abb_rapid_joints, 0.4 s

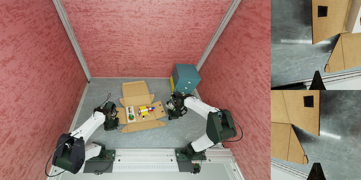R joints 15 91 60 -62 -16 3, 233 -200 74, -12 24 -96, 17 -95 -26, 0. L joints -17 69 41 -59 16 -26, 161 209 73, -4 -28 -96, 16 -95 27, 0. Camera -130 85 869, 64 -2 -77, -1 -100 2
T_ROB_R: MoveAbsJ [14.7,91.1,59.6,-61.8,-16.0,3.1], vmax, fine, tool0;
T_ROB_R: g_MoveTo 0.0;
T_ROB_L: MoveAbsJ [-16.5,68.7,40.9,-58.9,15.7,-26.5], vmax, fine, tool0;
T_ROB_L: g_MoveTo 0.0;

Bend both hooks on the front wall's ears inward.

T_ROB_R: MoveAbsJ [14.1,92.8,58.4,-62.2,-16.2,1.8], vmax, fine, tool0;
T_ROB_L: MoveAbsJ [-16.8,70.1,39.2,-58.5,16.7,-26.2], vmax, fine, tool0;
